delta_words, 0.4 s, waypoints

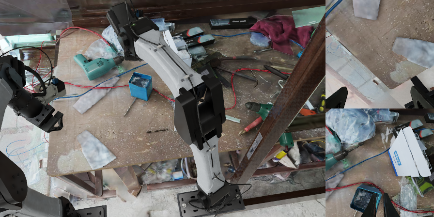R -61 567 549, 10 79 60, 99 -12 -1, 12. L -365 637 320, 6 99 8, 87 -1 -50, 92. Camera 774, 0 87 50, 100 0 0

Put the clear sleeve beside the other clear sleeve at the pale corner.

R right 46 up 8 near 30 tipnear 5 cw 8 tipleft 6 open 23 L right 19 down 16 away 49 cw 1 open 1
